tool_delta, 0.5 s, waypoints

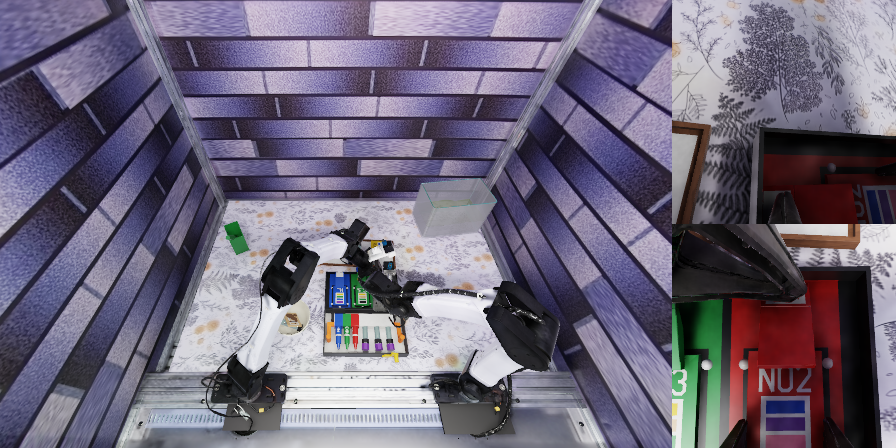R 165 844 397, 1 85 52, 100 0 -2, 43. L 164 843 482, 76 62 -20, -3 -27 -96, 0. Camera 886, 0 76 65, 100 0 0

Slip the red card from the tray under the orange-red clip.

R498501501500500500491 L491501503500497498500
